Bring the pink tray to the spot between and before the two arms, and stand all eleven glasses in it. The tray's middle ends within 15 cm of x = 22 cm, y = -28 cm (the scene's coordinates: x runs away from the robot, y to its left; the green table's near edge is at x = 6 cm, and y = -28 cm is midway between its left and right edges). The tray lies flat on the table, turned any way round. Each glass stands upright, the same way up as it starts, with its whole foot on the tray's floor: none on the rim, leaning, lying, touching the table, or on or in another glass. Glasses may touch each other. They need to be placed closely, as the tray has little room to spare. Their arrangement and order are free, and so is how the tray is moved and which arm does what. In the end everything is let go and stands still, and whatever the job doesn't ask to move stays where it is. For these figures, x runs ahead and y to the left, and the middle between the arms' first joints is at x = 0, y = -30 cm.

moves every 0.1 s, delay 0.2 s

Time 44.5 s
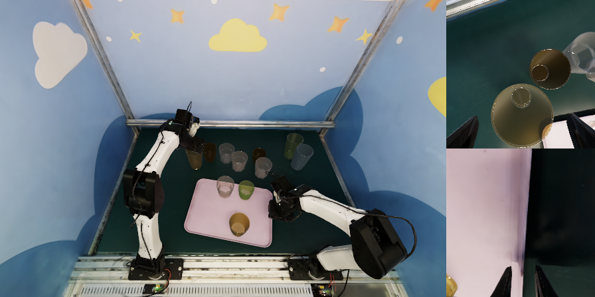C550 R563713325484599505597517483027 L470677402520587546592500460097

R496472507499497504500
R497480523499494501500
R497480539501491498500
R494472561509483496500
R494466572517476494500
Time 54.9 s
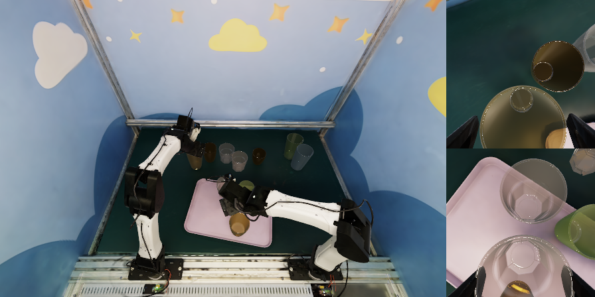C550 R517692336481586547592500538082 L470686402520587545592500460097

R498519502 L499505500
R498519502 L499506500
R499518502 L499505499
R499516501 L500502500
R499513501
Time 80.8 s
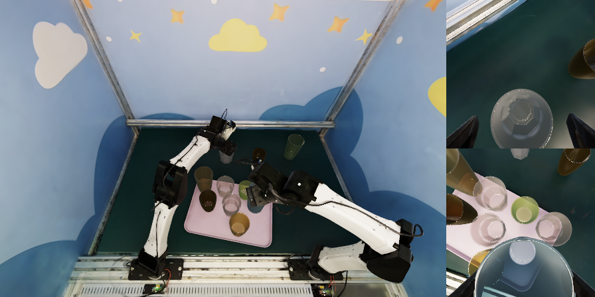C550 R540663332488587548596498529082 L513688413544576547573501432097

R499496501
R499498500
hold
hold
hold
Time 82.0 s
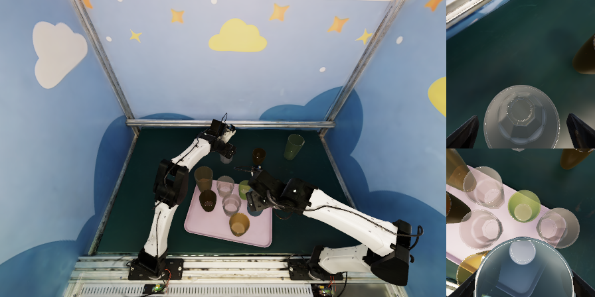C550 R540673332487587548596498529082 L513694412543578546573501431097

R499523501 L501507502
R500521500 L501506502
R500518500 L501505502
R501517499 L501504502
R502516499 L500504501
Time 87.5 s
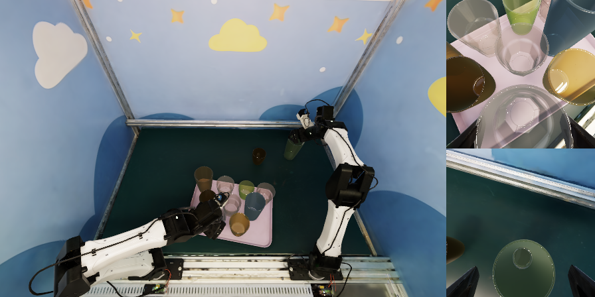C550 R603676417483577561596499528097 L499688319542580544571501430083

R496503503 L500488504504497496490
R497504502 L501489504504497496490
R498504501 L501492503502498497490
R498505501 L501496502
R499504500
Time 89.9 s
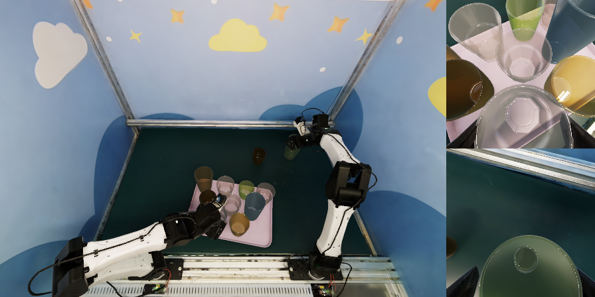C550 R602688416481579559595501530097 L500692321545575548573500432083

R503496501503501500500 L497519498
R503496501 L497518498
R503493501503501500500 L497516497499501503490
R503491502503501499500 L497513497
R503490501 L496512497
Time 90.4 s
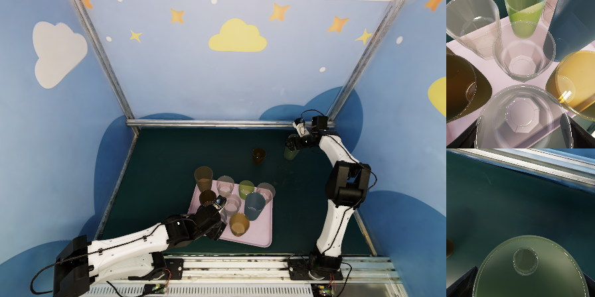C550 R602689417481578560595501530097 L500694321545575548573500432083

R503490501 L494512498499500503490
R503490501 L494512498499500503490
R503490501 L495510498499500503490
R503490500 L497506499
R503491500 L499502500
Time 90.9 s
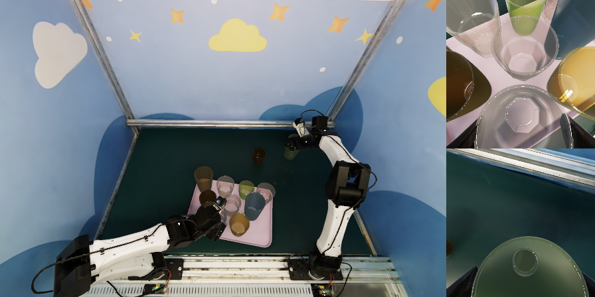C550 R602689417481578560595501530097 L499697320544576548573500432083

R503491500 L499501500
R503491500
R502492500
R501492500
R500495500
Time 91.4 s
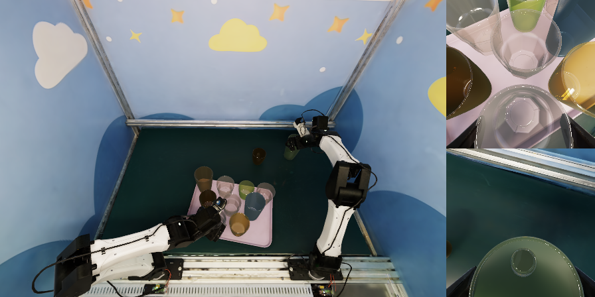C550 R603688417481577561596500529097 L499697320544576547573500432083

hold
hold
hold
hold
R499501500500499501473 L499500500500500500514
R499501500500499501473 L499501500500500500512
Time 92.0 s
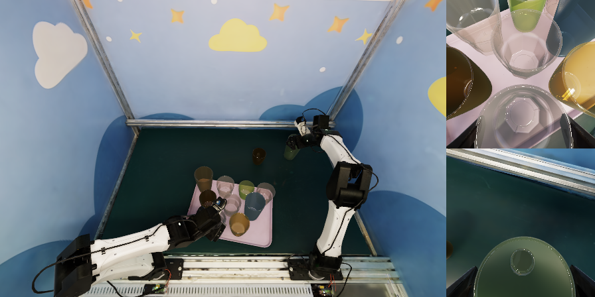C550 R603687417482577562596499529097 L499697321543576548573501432083

R499501500500499501485 L500501499500500500508
R499501500500500501488
R499501500500499501488
R499501500500499501488
R499493500 L499496499
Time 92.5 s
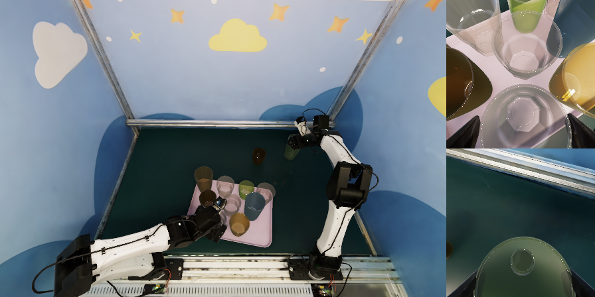C550 R603687417482577562596499529082 L499697321543576548573501432094

R499485500 L499491499
R497468497 L500477500
R496453496 L501462501
R487449480 L506446508501502498500
R479454461501498500490 L508441512502504498500
R468461437499497500490 L512450521502506499500
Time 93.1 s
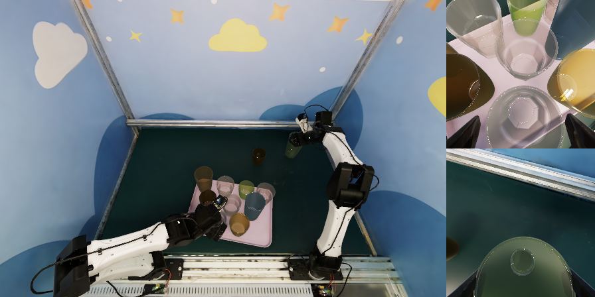C550 R603678416482576562596499529082 L501688322545575549573501432094

R460464426499496500490 L517460528501507500500
R457467424500496500490 L526475538501509500500
R459470425 L533481545502510498500
R463474426499499500490 L540486551504512496500
R464477426498499500490 L546486555506513493500
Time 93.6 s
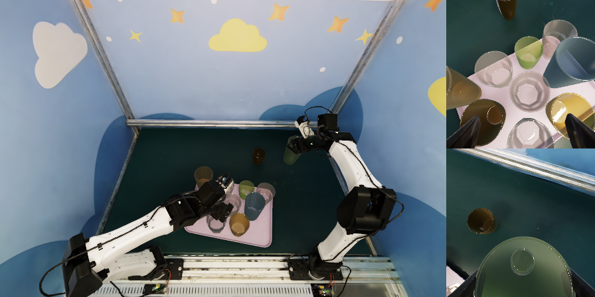C550 R588663388477576561593500536082 L507675336546573550571503430094

R465478426 L549487557507513491500
R466480425497500500490 L550488558508513489500
R467482424496501499490 L550490559508512488500
R469483424495502499490 L549491560509512488500
R470485425495503499490 L549491560509512488500
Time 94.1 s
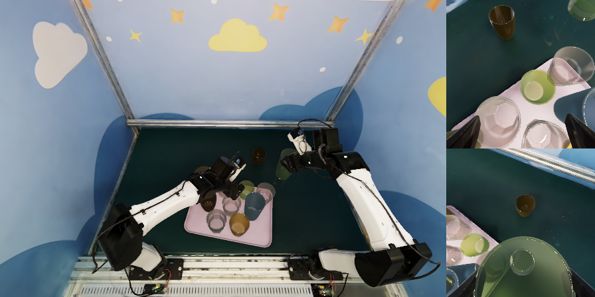C550 R570650357471573561590499543082 L522678358553571547565503424094

R473486426494505498490 L549490561509512488500
R476483429495507498490 L548490561509511488500
R478478433497509498490 L547492560508511489500
R485485445499511498490 L546494559508511489500
R491495456500514497490 L545495558507511490500
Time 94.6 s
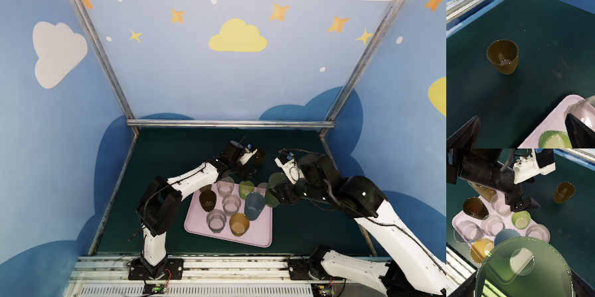C550 R550641323463576553584503554082 L539683382563563546557502418094

R499520478501515496490 L540496553506511490500
R502537493503515496490 L536497548505510491500
R505549505504513498490 L527503535504509493500
R502548509505510501490 L521509525502508495500
R495531511506507504490 L512512511500507496500
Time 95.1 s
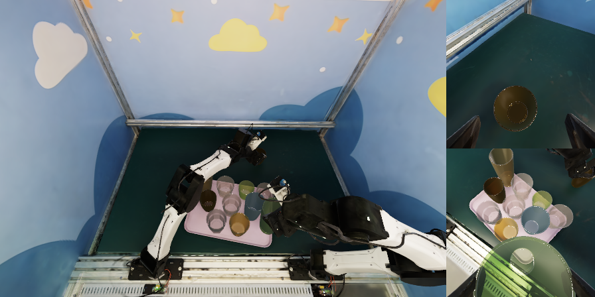C550 R547651307470580551586500551082 L555685405572553545551504414094

R491518511507505505490 L508510505500507497500
R489503511507504505490 L504503501500505497500
R491497510506504503490 L503496502501504497500
R494494509506504502490 L503494503502504497500
R496495509506504501490 L503495503502503497500
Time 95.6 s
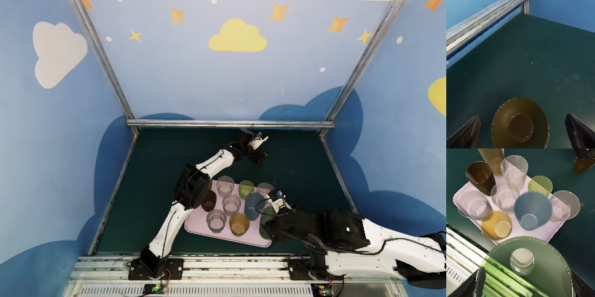C550 R547662308469579552587502549082 L558691407574553542548503412094

R497495509505503500490 L503494503502503496500
R497496508505503500490 L503494503501503496500
R498497507504503499490 L502496503501503497500
R498498505503502499490 L501497502
R499498503 L502497501
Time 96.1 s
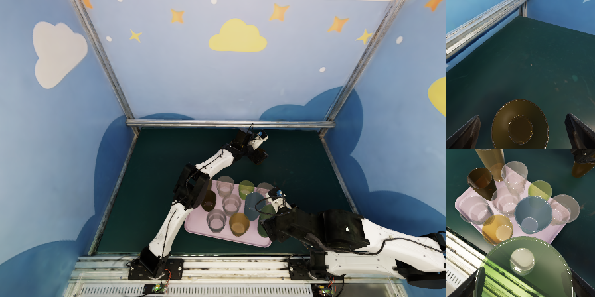C550 R546661309469577555588501547082 L558690407576551540546502411094

R499497502 L502496500
R500497500 L502496500
R500498500 L501498500
R500498500
R500498500
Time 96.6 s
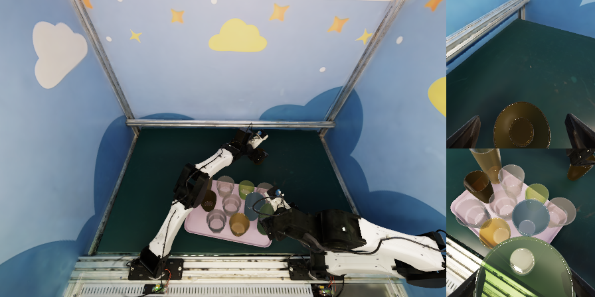C550 R546661310471577557589500546082 L558689408577550540545502411094

hold
hold
hold
hold
hold
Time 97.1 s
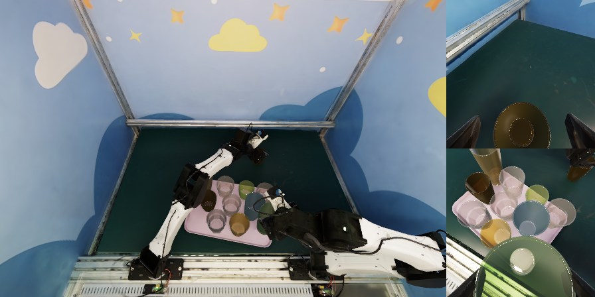C550 R546661310470576557589500546082 L558689408577550540545502411094

R499516499 L500508500
R499531499 L500515500
R499544499 L500521501500499501500
R499539500 L500522500
R496531500 L499525499
R494524501501500503490 L498524498
R496524500 L498521498
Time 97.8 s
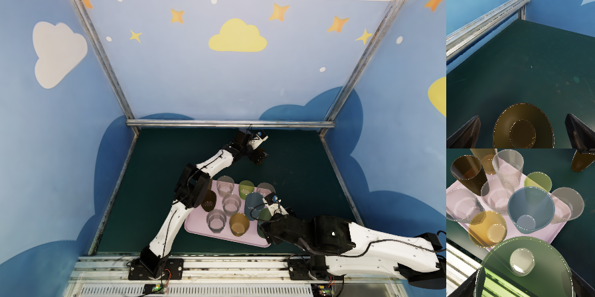C550 R547673310472577557589498546082 L559692408577549540545503411094

R498522500 L498519498
R499519501 L498517498
R499516501 L498516498
R499514500 L498517498
R500514500 L498516498
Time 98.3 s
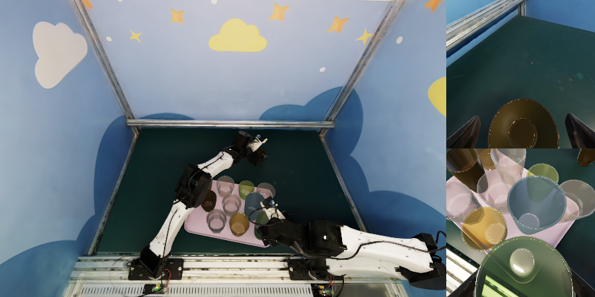C550 R546680310471577557589500546082 L559696408577549540545503411094

R501514500 L497517498
R502515500 L497517498
R502512500 L497516498
R502509500 L498515497
R502507500 L498514497
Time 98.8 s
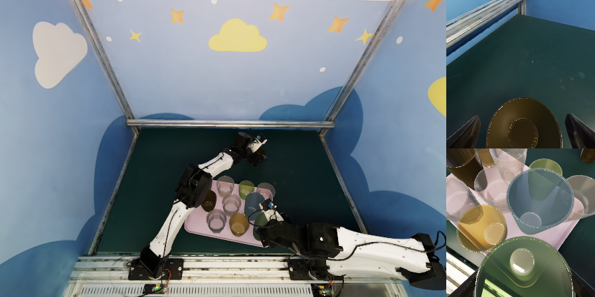C550 R546683310470577557589500546082 L559697409578548541545503411094

R502507500 L498513497
R502506500 L497513497498498502500
R501503500 L497513497498498502500
L497511498
L498504499
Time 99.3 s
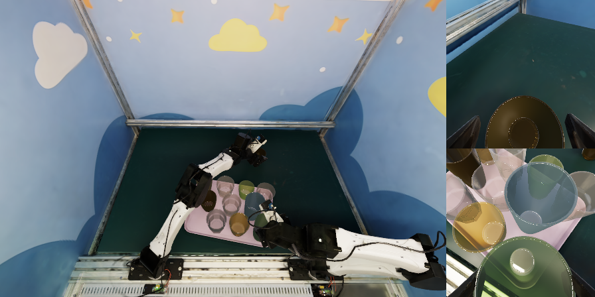C550 R546685310470577557589500546082 L558700408577550541545503411094

hold
hold
L500498500
L501497500
L501497500
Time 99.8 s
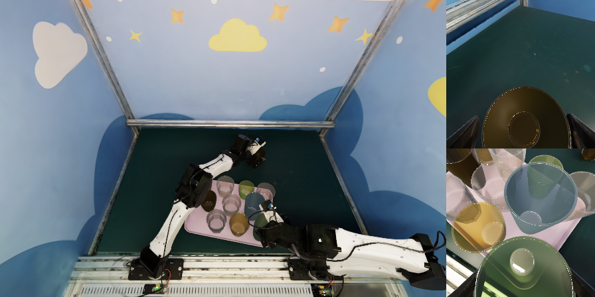C550 R546685310470576557589500546082 L557701408576551541546503411094

R501500500500500500514 L500497500500500499466
R501500500500500500511 L500497501500500499466
R501500500500500500508 L500497500500500499482
R501502499 L501498500500501499490
R501503499 L501498499500501499490
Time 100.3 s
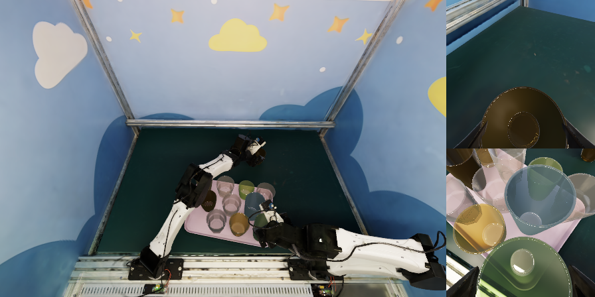C550 R546684310470575558589501545093 L558701408576551541547503412070

R501503499 L501498499500501500490
R501498499 L502490499
R501494499 L501482499
R501481499 L498463497
R501468499 L496445495
R503459501499499499500 L484433481501503499490
R509461502498499497500 L472421468503505498490
R523471507496499494500 L456424450504507497490
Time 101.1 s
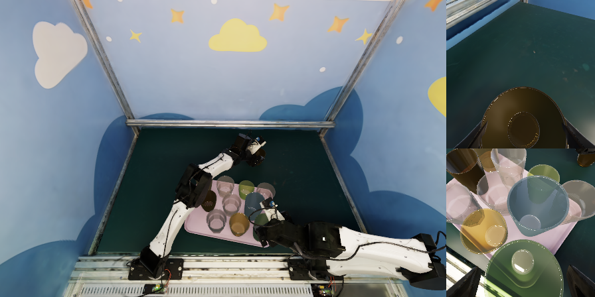C550 R545676311468575559589502545093 L556699407574554539546500411070

R534479512494499493500 L446434443505508497490
R547487517492497492500 L440451440505509497490
R553490517491494493500 L441461441505510497490
R551494516490491493504 L444465439506510497490
R544497513490487494500 L445465437506511497490
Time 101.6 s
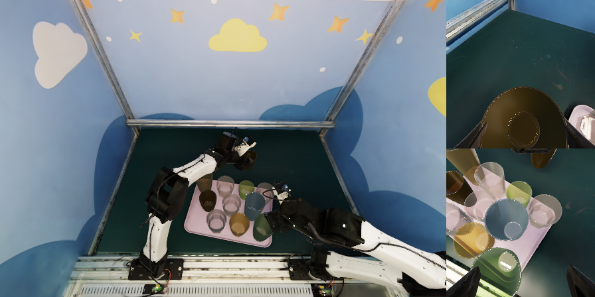C550 R561667320478578559593499535093 L535681384577554533541498409070

R532499509491483497500 L446464435506511497490
R523501507492482498500 L445466433505512498490
R509505503494482500500 L443473430503512499490
R501507501495484501500 L443480426500512500490
R494508498497486503500 L442487423498513501490
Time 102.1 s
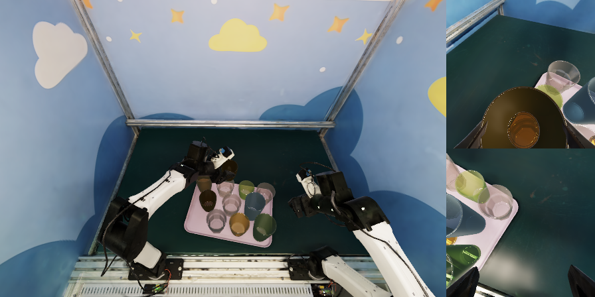C550 R582668328486585551594495534096 L510668360582549530533503406070

R492509496498490503500 L443492420496513502490
R492508496498493503500 L447507421495514502490
R492503498499495504500 L452521421493515501490
R493499500500496504500 L465543431492515500490
R492499500500496504500 L477555441492515498490
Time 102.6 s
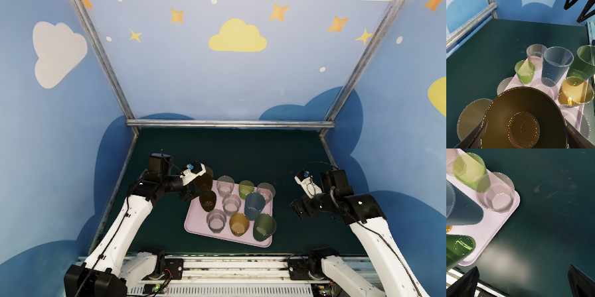C550 R582671327483587546590495543096 L485662338582550528527509404070

R493499499499497504500 L493558455494515497490
R493499499499497504500 L501553470497513496490
R494499499499498503500 L505537482499510495490
R496499499 L504524491501507495490
R498499500 L504507495502504495490
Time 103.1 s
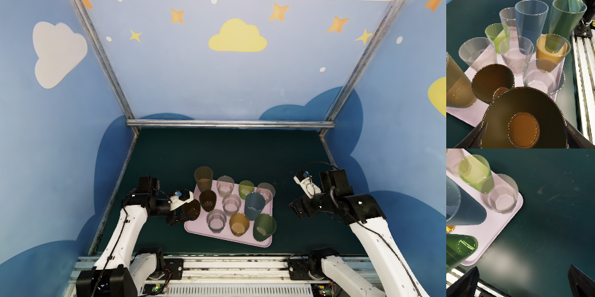C550 R580671327479586546589497545096 L478687324583554513516500401070

L504499495501503495490
L504496493499502494490
L504495492498502494490
L504496491496501494490
L504496490496501494490
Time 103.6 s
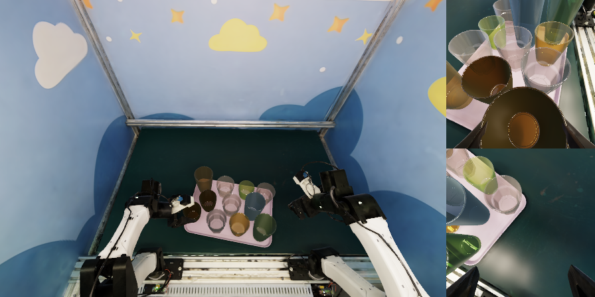C550 R580671327478586546589498546096 L478689325583554514513506401070

L504497490495501495490
L503498492496501497490
L502498495497501498490
L501499497
hold
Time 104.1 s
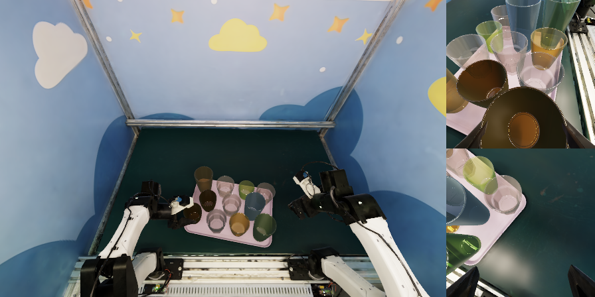C550 R580671327478586546589498546096 L479688323586550512512503401070

hold
hold
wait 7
L499509502
L499517502
L499522502502500501490
